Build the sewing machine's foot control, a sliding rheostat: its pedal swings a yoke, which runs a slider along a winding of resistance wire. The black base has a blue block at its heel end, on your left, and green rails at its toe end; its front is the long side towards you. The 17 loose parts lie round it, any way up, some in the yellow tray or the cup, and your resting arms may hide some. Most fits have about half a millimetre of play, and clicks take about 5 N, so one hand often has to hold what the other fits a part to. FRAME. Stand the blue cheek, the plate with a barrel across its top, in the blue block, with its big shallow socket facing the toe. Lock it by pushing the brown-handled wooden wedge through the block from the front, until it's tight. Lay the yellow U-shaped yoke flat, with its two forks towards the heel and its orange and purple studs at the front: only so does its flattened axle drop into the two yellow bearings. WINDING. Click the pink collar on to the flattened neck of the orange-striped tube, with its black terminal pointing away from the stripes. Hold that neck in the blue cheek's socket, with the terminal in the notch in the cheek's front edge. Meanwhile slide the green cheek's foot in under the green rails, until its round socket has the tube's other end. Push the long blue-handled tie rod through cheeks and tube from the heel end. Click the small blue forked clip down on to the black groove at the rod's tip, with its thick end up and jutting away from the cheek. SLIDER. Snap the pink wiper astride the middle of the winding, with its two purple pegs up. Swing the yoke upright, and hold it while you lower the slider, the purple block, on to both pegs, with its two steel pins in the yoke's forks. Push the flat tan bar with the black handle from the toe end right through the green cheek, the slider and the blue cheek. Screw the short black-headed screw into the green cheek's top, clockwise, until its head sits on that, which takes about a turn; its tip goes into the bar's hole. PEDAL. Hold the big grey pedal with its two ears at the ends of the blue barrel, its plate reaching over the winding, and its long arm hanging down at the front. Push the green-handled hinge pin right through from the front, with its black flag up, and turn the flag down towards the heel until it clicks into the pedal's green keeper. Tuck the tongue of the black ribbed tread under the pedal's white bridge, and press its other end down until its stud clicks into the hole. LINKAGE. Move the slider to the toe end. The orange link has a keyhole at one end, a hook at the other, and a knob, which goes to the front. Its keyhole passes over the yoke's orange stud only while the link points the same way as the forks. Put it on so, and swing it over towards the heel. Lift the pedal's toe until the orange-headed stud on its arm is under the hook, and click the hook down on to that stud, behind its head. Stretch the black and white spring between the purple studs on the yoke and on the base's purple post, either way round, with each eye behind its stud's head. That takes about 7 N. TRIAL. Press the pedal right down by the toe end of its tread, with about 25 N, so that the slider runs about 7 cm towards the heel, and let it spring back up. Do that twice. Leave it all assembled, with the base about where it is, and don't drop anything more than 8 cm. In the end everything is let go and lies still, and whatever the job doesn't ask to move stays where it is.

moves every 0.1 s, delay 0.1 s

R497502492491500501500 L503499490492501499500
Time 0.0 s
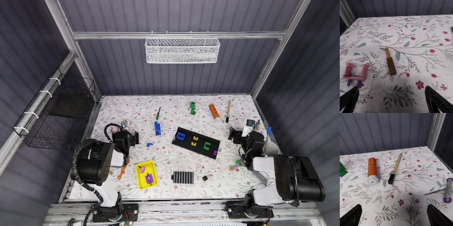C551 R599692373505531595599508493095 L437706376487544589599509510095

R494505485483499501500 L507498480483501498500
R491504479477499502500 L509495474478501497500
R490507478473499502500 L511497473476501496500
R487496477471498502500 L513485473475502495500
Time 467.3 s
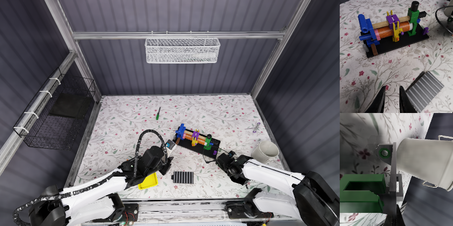C551 R605701319572561534553421531004 L502686328555562556571501430021

R498440505492496500497
R495439510490494501497
R489441524490491504497
R483444534491488506497
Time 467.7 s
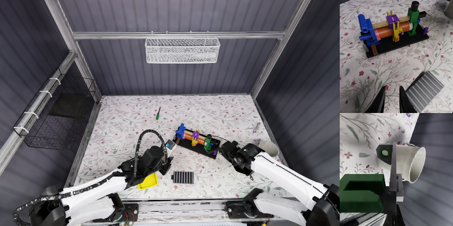C551 R603681323569564535554423534004 L502686328555562556571501430021

R482464539492486506497
R480480540493485506497
R479492541494484507497
R481494536497487507497
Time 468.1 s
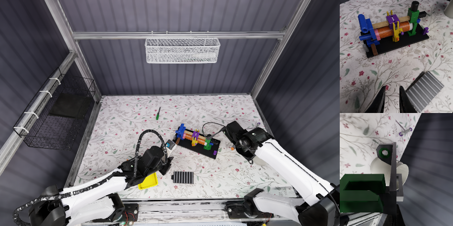C551 R599670334562569537554428544004 L502686328555562556571501430021

R479493541501486508497
R478494545502486508497
R476494551503485509497
R478494546504487508497
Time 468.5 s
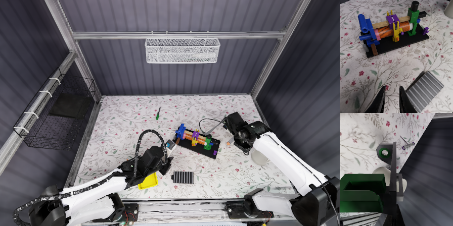C551 R595670344554574540551433554004 L502686328555562556571501430021

R478493547506485507497
R477492549506484507497
R476491555507482507497
R479489545507486506497
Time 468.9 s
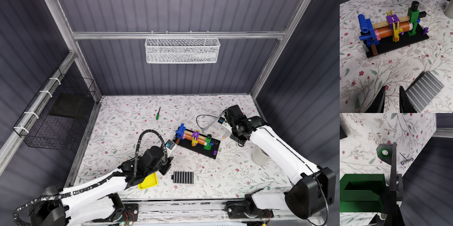C551 R591672355546576545547436561004 L502686328555562556571501430021

R478488546509485505497
R477487549510484504497
R476487556511482504497
R475486560513481503497
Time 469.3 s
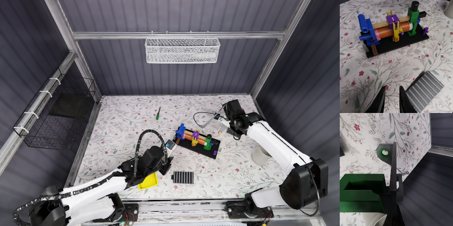C551 R587673366539576552539436566004 L502686328555562556571501430021

R474484562514481503497
R474481561516481502497
R475485561517482501497
R475489560519482501497
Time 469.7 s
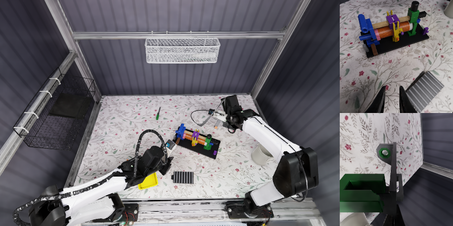C551 R583674380530573561528432568004 L502686328555562556571501430021

R476493558519483500497
R479504550517486500497
R482516542515488500497
R484522536514490501497
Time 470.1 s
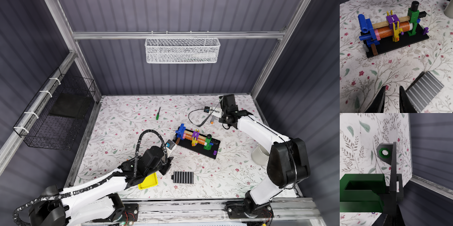C551 R578678392524566571517425564004 L502686328555562556571501430021

R487521529511492501497
R489515524510494502497
R490507520509495503497
R491504517508496503497
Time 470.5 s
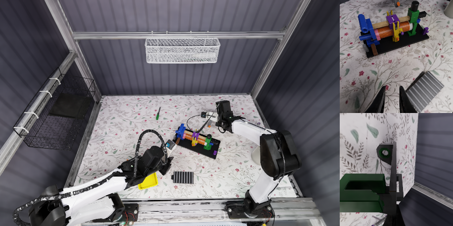C551 R577691396521565573511424564004 L502686328555562556571501430021

R492504515507496503497
R493504513506497503497
R493503512506497503497
R493501512506497503497
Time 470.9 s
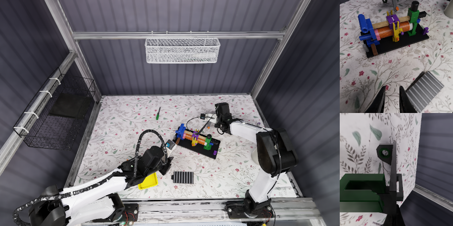C551 R577695397521564574510424564004 L502686328555562556571501430021

R493498512506497503497
R493499511505497503497
R493500511505497503497
R493502510505497503497
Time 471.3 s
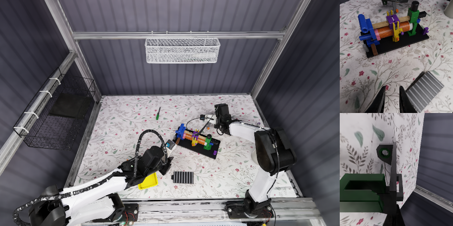C551 R577697398521564574509424564004 L502686328555562556571501430021

R493500510505498503497
R493497510505498503497
R493493511505498504497
R493492511506498504497
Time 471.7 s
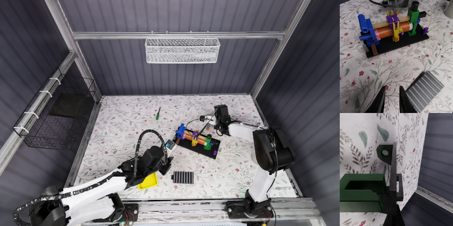C551 R577699398521565573508424565004 L502686328555562556571501430021

R493492510506498504497
R493492510506498504497
R494493509505498503497
R496495507503499502497
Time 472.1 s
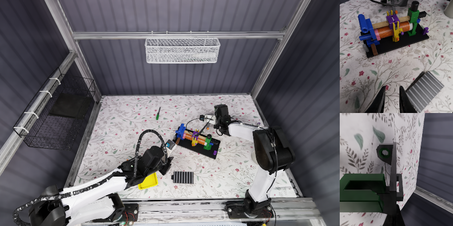C551 R576698399520563575509422563004 L502686328555562556571501430021

R498497504
R499497503
R500496502
R500496502
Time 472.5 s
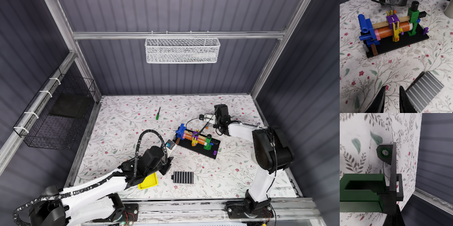C551 R575698400518562576509422562004 L502686328555562556571501430021

R500497502
R500497502
R500497502
R500498501
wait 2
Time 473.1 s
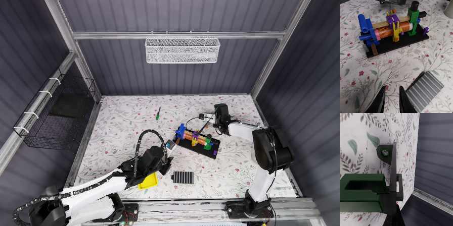C551 R575697400518561577510421561004 L502686328555562556571501430021

hold
R500507501501500500497
R500512502502499500497
R500513502
R500516499
R500516496
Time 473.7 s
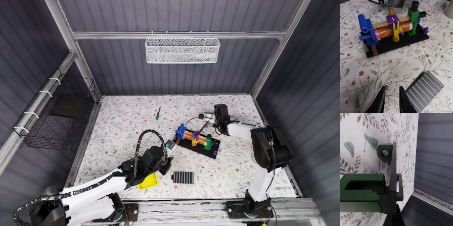C551 R575699402518560578510420559004 L502686328555562556571501430021

R500517495
R501517494
R500515495
R500515494498499498497
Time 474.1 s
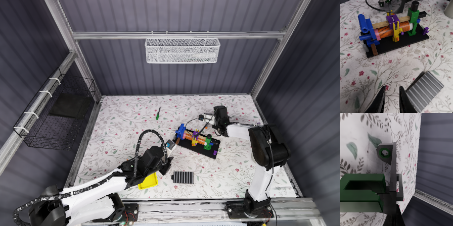C551 R575702402518560578510420559004 L502686328555562556571501430021

R500515493497499498497
R500514493497499498497
R500512493497499498497
R500511493
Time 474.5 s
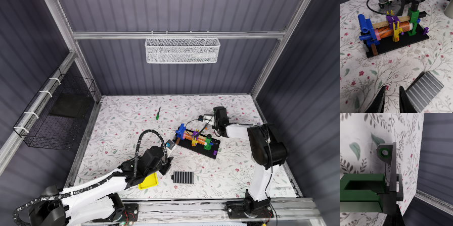C551 R575703402518560578510420559004 L502686328555562556571501430021

R500510493
R500510493
R500510493
R500509494
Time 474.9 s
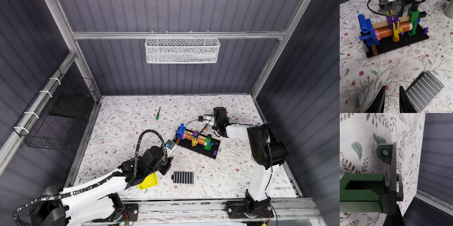C551 R575705401518561577509421560004 L502686328555562556571501430021

R500505497
hold
hold
hold
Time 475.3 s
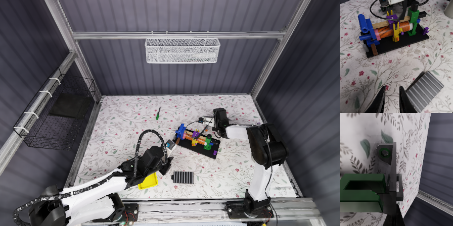C551 R575706400518561577509421561004 L502686328555562556571501430021

R500501499500500500529 L496504514499497501522
R501501498500500500529 L493507528497494502522
R501502498499501500520 L491509540496493503512
R501503497 L498500530499496501500
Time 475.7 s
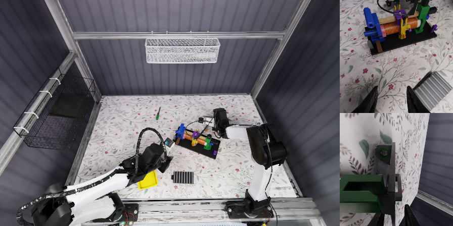C551 R575706400518561577509421560031 L499690333549566557575500434042

R499497491 L500496530500497500500
R498493484498501501500 L497497533500496500500
R497488477498502502500 L494502542498493502500
R496484480 L494502534499494502500
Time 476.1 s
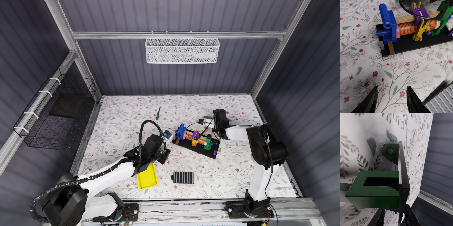C551 R575707398518562576508422562031 L496692343543569557580500440042

R496479485501504506500 L495502532498494502500
R498482486501506509500 L493503534497494502500
R499485484501507512500 L490505542496492502500
R499488486500506510500 L491506531496494502500
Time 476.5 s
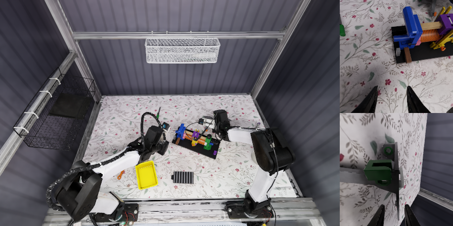C551 R574703394517562577514422560031 L493694355536572559585500448042

R499491490501507512500 L491508528495494503500
R500493494501508514500 L490510529494493503500
R501495495501509516500 L487512537493491504500
R502494496501507513500 L489510526494493503500
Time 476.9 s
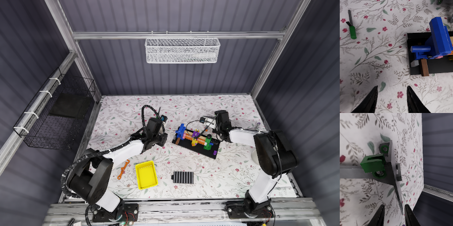C551 R574701392515562577526423558031 L490696366529575559589500455042

R501493496501507514500 L489511525493493503500
R503492496501508515500 L488512528492492503500
R504492497502509517500 L485514537491489503500
R503492497501507513500 L487513525492491503500
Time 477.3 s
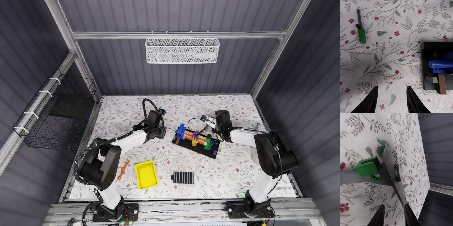C551 R574701392513563576539426555031 L487699377523579557592500462042

R503493497501507514500 L486514522491491503500
R502493497501508515500 L485515525490490504500
R503493497501509517500 L482517535490488504500
R503492497502510518500 L481517538491488503500
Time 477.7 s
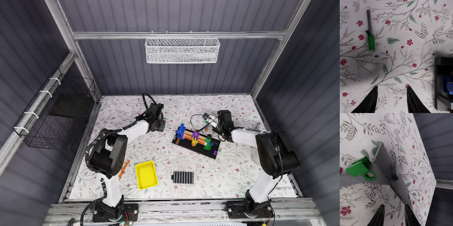C551 R575702392510564576551431551031 L485701388518582554595499470042

R503492497502509518500 L482515535492489503500
R502492497502509517500 L485512535494490503500
R501490498502508515500 L488510527495492502500
R501489499502509517500 L490510514495494502500
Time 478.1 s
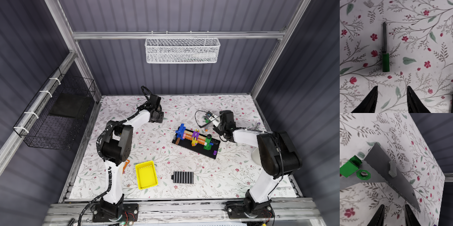C551 R577703392508565575565439546032 L481703402513584552598499479042

R502489499502511521500 L491511503495495503500
R504490499502513524500 L494510498495496503500
R504491498502514526500 L495509498496497502500
R503491498501514527500 L496509498497498502500
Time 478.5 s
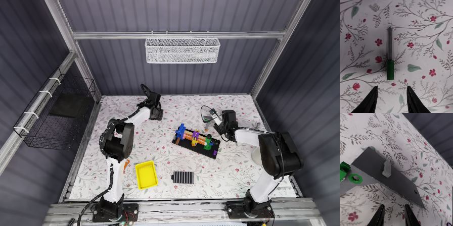C551 R578703392504566575579451538032 L480704405511585551598499482042

R502490499502515527500 L496508498497498502500
R502489500502515527500 L496508498497498502500
R502489500502515527500 L496507499498498502500
R502489500501515527500 L497505499
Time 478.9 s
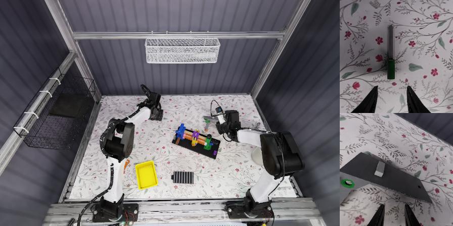C551 R580703391500567575592471526032 L479705405509586550599499483042

R502488500501515527500 L498502500
R502488500501514527500
R502488500501514527500
R502488500501514527500
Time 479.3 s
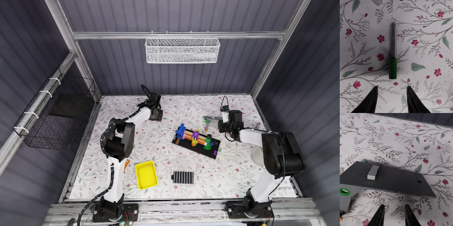C551 R582704391495567574600497509032 L479706405508587549599500484042

R501488500501514527500
R501488500500514527500
R502488500500514527500
R502488500500514527500
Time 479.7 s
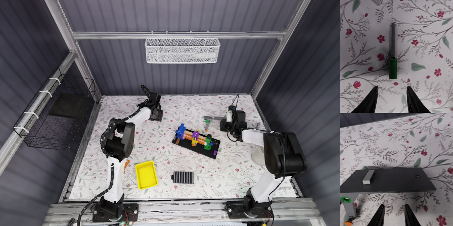C551 R583704391490566574598518497032 L479706405508587549599500484042

R502489500500514527500
R501489500499514527500
R502489500499514527500
R502489500498514526500
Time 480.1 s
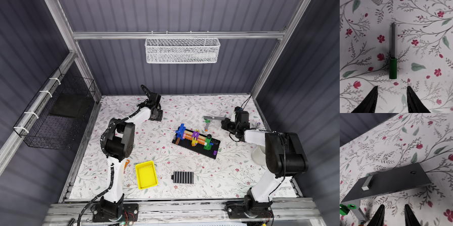C551 R584704391485565575590541482032 L479706405508587549599500484042

R502490500498514526500
R502491500497514526500
R502492500497513527500
R503493499497513527500
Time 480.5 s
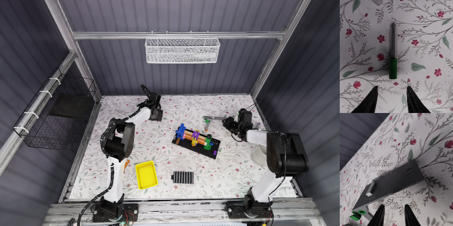C551 R586703391481563575574560469032 L479706405508587549599500484042

R503494499496513526500
R502496499495513526500
R501496500495513526500
R502497500495513526500
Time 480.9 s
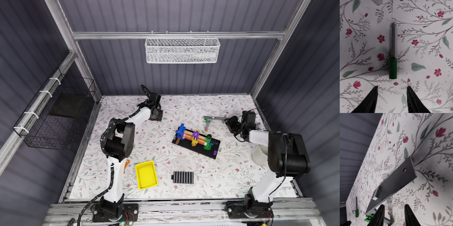C551 R587702391476561576553574458032 L479706405508587549599500484042

R502498499494512527500
R502501499493512527500
R502502498493512527500
R502502498493512526500
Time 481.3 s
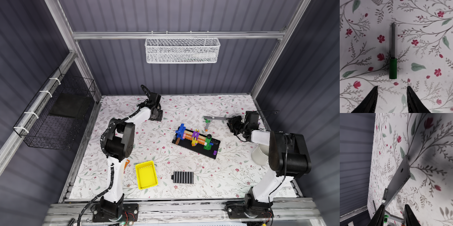C551 R589702392472558577527581449032 L479706405508587549599500484042

R502501498492512526500
R504501499493511524500
R505502499493510521500
R503501499495506515500
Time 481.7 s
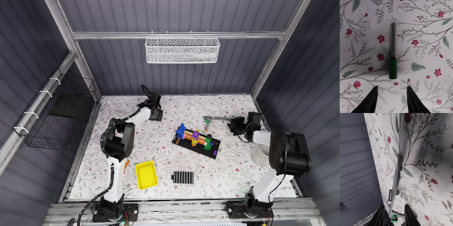C551 R590702391468556577502581442032 L479706405508587549599500484042

R500500499497503509500
R499499499498501505500
R499499500499501503500
hold
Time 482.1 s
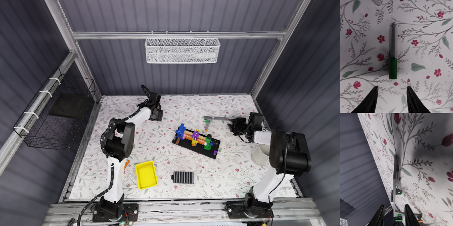C551 R591702391467555577492579440032 L479706405508586550599500484042

hold
R496504508500500502500 L501507504
R493507514500500503500 L502513508
R492508519500500503500 L503517511
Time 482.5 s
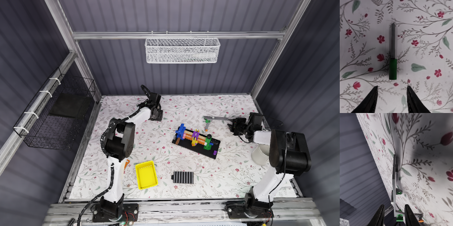C551 R591704392466555576490578439032 L479707405508587549599500484042

R493502521502500503500 L503513513502500499500
R494493518504500501500 L503502512503500499500
R494493515504499500500 L503497512504500498500
R494495513 L503496511503500499500
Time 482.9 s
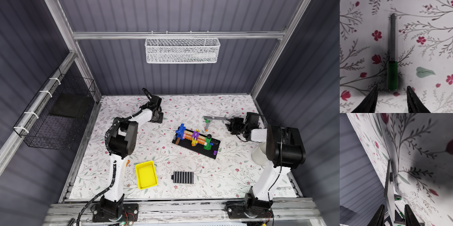C551 R589707395465555576487577438032 L479714406507588548599501484042

R494499513 L502499510
R494500512 L502502508
R495500512501499499500 L501503507
R495499512 L501502507
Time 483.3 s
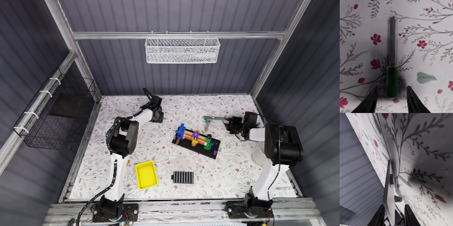C551 R588709397464555575487577438032 L479716408507587548599500484042

R497497511 L501499507
R498497507 L501497506
R499497506 L501497505
R499496506 L501497504
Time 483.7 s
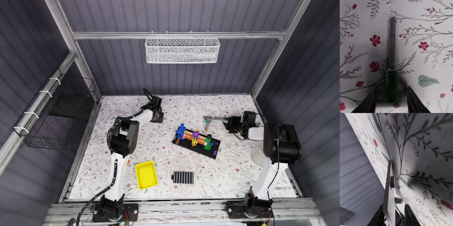C551 R587709399463555575488577438032 L480717409507587549599500485042

R499496506 L501497504
R499496506 L501497502
R499497505 L501498501
R500499502 L501498501
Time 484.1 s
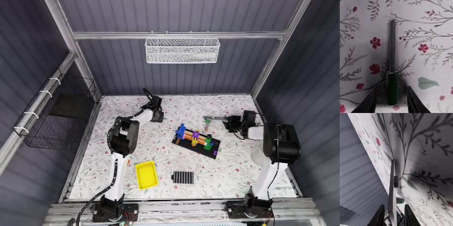C551 R587708400463554576488578439032 L480717410508587550599500485042

L500498501
hold
hold
hold
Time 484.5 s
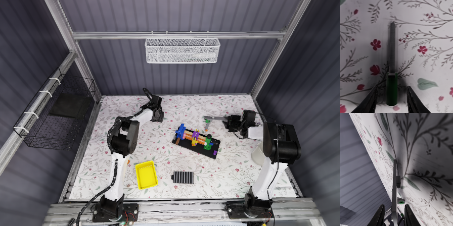C551 R586708400464554576488578439032 L480716410508586550599500485042

hold
R500501500500500500469
R500501500500500500469
R500501500500500500488
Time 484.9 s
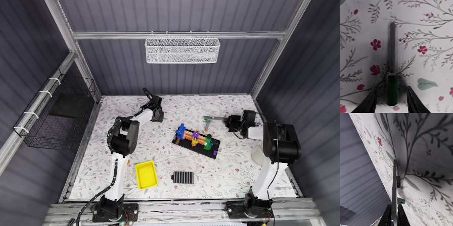C551 R587708400464554576488578439009 L480716410508586550599500485042

hold
hold
hold
R499488496496500500497
R499476491493500501497
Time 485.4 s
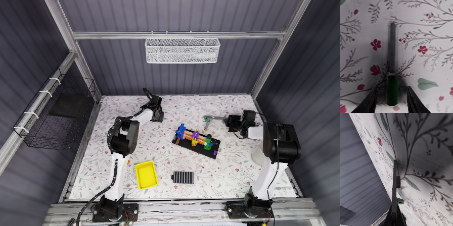C551 R587708400464554576488578439004 L480716410508586550599500485042

R500462492494500500497
R501449493497501500497
R502449498
R500448499504502497497
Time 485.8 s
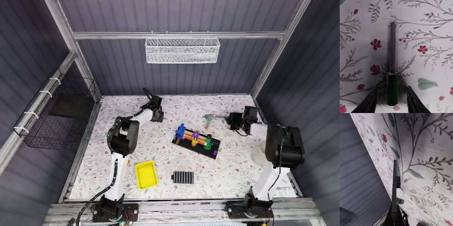C551 R587701399465559573488574434004 L480716410508586550599500485042

R497450498505503495497
R494446498507503493497
R495450501508503494497
R490449501513504491497
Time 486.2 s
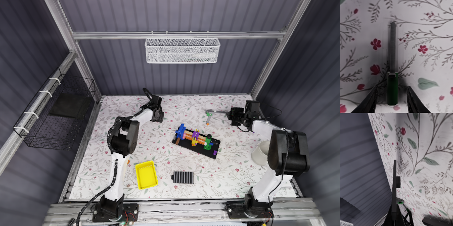C551 R585689399468558575491577436004 L480716410508586550599500485042

R485451498516506488497
R484457496515505489497
R481457494517506489497
R482458494519508489497
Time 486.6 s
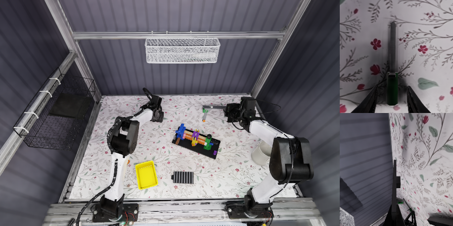C551 R578679398474553581498583445004 L480716410508586550599500485042

R482460493519509489497
R477457491521510491497 L500501498499500500460
R479453490523512493497 L500502497498500500460
R480452488524513494497 L499502496497500500479
